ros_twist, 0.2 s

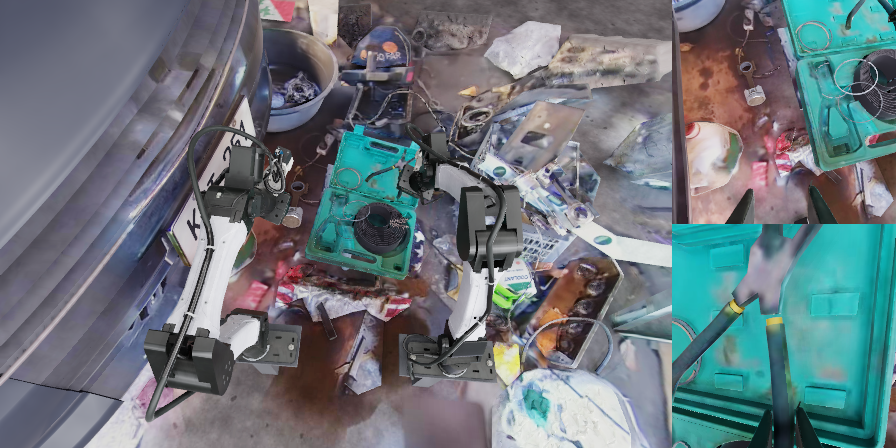R 459 -117 368, 38 33 -86, -14 -90 -41, 13. L 273 190 546, 56 -19 -80, -35 -93 -3, 31. Camera -186 33 1276, 49 3 -87, 8 -100 1

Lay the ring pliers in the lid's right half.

right_twist: {linear: {x: 0.017, y: -0.014, z: -0.018}, angular: {x: 0.00, y: 0.00, z: 0.00}}
right_gripper: {position: 0.000}
left_twist: {linear: {x: 0.000, y: 0.000, z: 0.000}, angular: {x: 0.00, y: 0.00, z: 0.00}}
left_gripper: {position: 0.032}
